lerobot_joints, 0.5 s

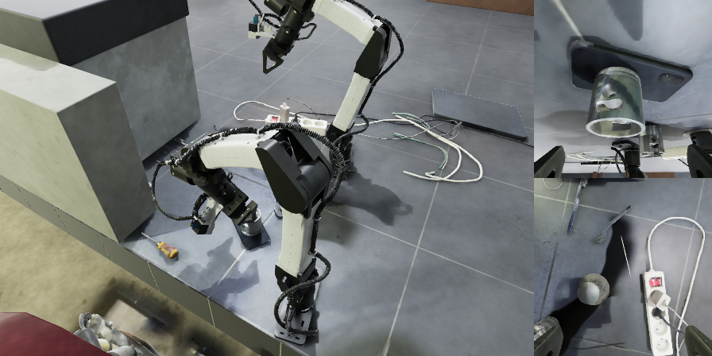R joints -12 77 98 -85 -5 -12, 272 -323 303, 46 0 -89, 1 -100 1, 94. L joints -18 90 65 -71 26 -77, 206 134 109, -23 -39 -89, 87 -50 -1, 94. Camera -60 690 773, 24 -70 -67, -95 -32 0
{"right_j1.pos": -12.2, "right_j2.pos": 76.7, "right_j3.pos": 98.0, "right_j4.pos": -84.5, "right_j5.pos": -5.4, "right_j6.pos": -11.6, "right_grip.pos": 100, "left_j1.pos": -18.3, "left_j2.pos": 89.7, "left_j3.pos": 64.5, "left_j4.pos": -71.1, "left_j5.pos": 26.3, "left_j6.pos": -76.9, "left_grip.pos": 100}

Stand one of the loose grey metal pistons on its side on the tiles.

{"right_j1.pos": -12.2, "right_j2.pos": 76.7, "right_j3.pos": 98.0, "right_j4.pos": -84.5, "right_j5.pos": -5.4, "right_j6.pos": -11.6, "right_grip.pos": 100, "left_j1.pos": -21.9, "left_j2.pos": 89.0, "left_j3.pos": 54.7, "left_j4.pos": -59.9, "left_j5.pos": 26.7, "left_j6.pos": -80.7, "left_grip.pos": 100}
